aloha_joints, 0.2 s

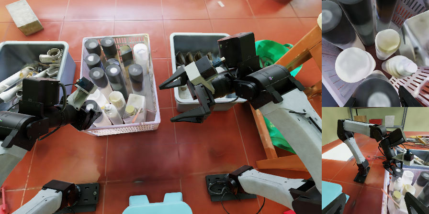R joints 22 79 82 -50 -77 -46, 206 -46 368, -23 96 -17, 97 23 -3, 88. L joints -14 65 58 -49 14 20, 272 202 190, 47 -35 -81, -61 -79 -1, 58. Camera 45 -1 717, 39 -6 -92, -6 -100 4
[-0.241, 1.129, 1.004, -0.860, 0.240, 0.349, 0.61, 0.388, 1.387, 1.428, -0.875, -1.340, -0.802, 0.93]

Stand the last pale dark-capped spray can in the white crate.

[-0.247, 1.132, 0.984, -0.893, 0.243, 0.331, 0.63, 0.386, 1.407, 1.405, -0.901, -1.367, -0.812, 0.93]
